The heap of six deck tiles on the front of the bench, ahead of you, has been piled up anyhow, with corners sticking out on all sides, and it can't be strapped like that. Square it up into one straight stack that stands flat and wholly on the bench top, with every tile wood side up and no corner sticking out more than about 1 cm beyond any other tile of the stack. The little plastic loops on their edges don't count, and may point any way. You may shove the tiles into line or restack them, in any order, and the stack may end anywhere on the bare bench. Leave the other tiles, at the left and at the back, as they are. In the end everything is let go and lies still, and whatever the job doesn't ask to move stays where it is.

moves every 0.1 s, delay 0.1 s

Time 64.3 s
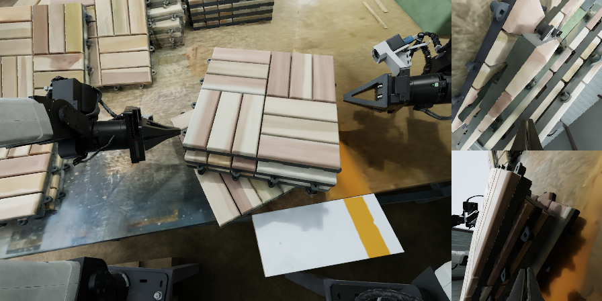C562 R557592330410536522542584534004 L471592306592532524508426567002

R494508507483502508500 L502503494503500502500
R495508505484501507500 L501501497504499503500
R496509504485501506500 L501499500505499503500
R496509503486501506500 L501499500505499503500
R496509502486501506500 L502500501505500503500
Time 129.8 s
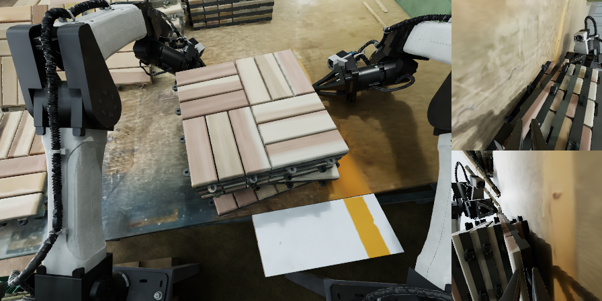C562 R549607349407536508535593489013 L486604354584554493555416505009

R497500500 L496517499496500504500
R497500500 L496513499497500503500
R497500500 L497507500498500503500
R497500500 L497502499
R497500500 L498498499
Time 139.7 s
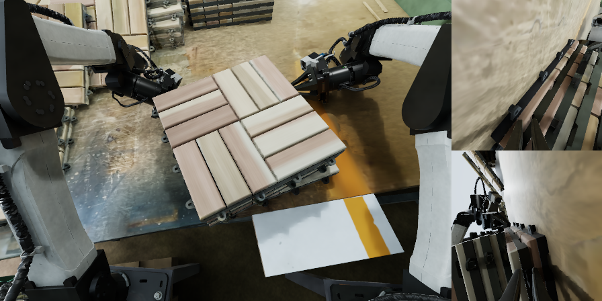C562 R532608350405531501531595489013 L472609336583555494555419520010

R500498500
R500498500
R500497500
R500497500
R499497500
R500498500
R500498500
R500498500
R500498500
R500498500
R512493501 L495496508
R524489502 L489492517
R526483491494504499500 L494484519497498503500
R527484478486511499500 L499482517497496506500
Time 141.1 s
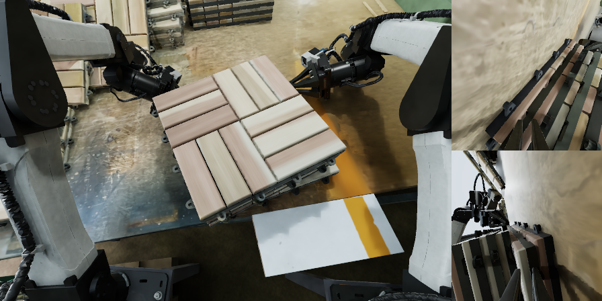C562 R533604350405532499532594493013 L472605338583555492555419521010

R526485467480516498500 L500481510494494509500
R528473474484519495500 L498479508493492511500
R526473481488520494500 L495475508495490511500
R525475485489522494500 L490472508496489511500
R525481485487523495500 L485472508497488511500
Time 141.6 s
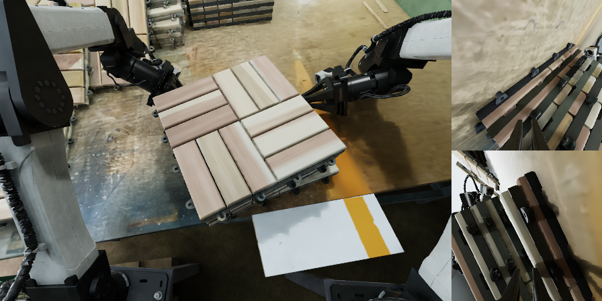C562 R536600331407536504532586460014 L472601337578562488561431538010

R526484487486523495500 L482475508497488511500
R529486488486524495500 L479481507497488511500
R529486487486524495500 L477485507497487511500
R528487485485524495500 L473488507496486511500
R527488485485524495500 L471490507496486511500
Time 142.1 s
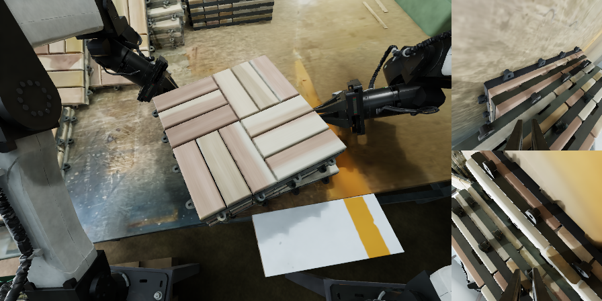C562 R540597319411544514525571434014 L468597334572568486563445554010

R527490484485524495500 L471492505495486511500
R527491482484524496500 L472494504495486511500
R527493482483524496500 L472494504496486511500
R527494482483524496500 L472495503495486510500
R526495481483524496500 L472497501494486510500
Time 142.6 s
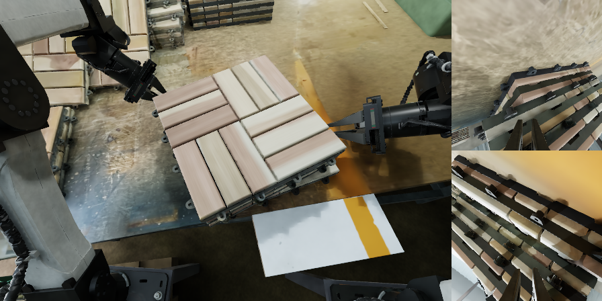C562 R545595308418553522512553416014 L460597332566573485560460569010

R526497479482525496500 L473499500493486510500
R526497478481525496500 L474500499493486511500
R526498477479525497500 L476501498493486511500
R524500478478525497514 L478502497492486511521
R523502477478525497514 L480501497492486511521
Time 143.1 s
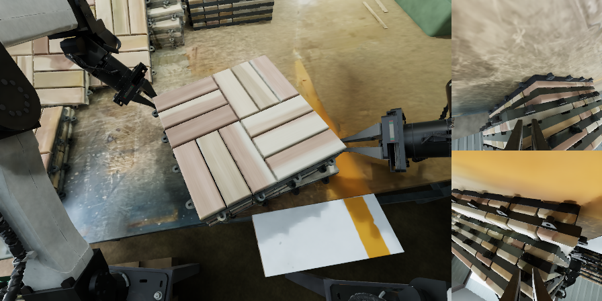C562 R551595298427563527494533406020 L454599328562576481553478582020

R519506478478525497526 L483501496492485511529
R517508480478525497519 L486503495492485511519
R512513484478525497510 L491505494492485511510
R509516488479525498500 L495506497494486510500
R509513494484521498500 L496505502498489509500
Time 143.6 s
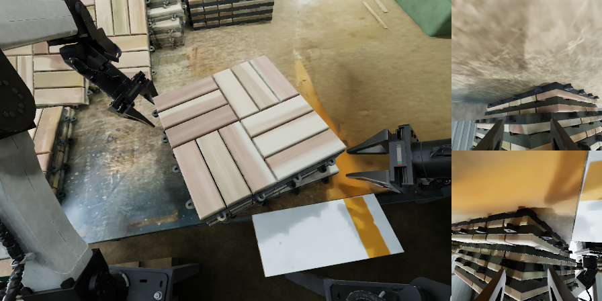C562 R553599289435572524474508404046 L453601322558577474542499591049

R508511503490518497500 L498505507501490508500
R509508510494516496500 L500505511504492507500
R508508512496514496500 L502506512505494506500
R509507513497513497500 L501506514506494506500
R509506513498513497500 L501506515507494505500
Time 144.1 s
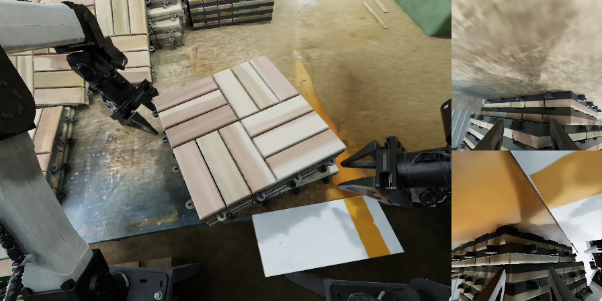C562 R551604287439576520464496407046 L455603319557577471535510593049

R509507512498513497500 L500506514507495505500
R508508511498512497500 L501506514507495505500
R509506511499511498500 L500504515508495505500
R510505511500510498500 L498503516509496504500
R510505510500508497500 L496501517510497504500
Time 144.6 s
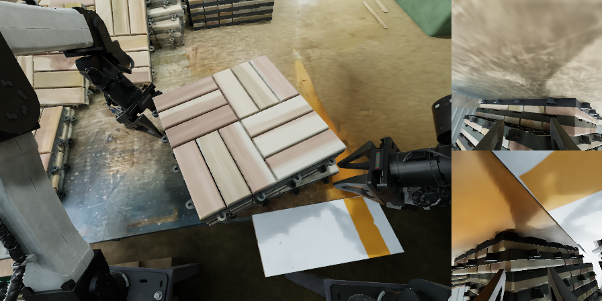C562 R550605287440578521458491410046 L457605318556577469532514594049

R510505509501507497500 L495500517510497503500
R510505509501506497500 L495499517510498503500
R510505509502506497500 L495499516510498503500
R510505509502506497500 L495499515509498503500
R510505509502506497500 L496501512508499503500
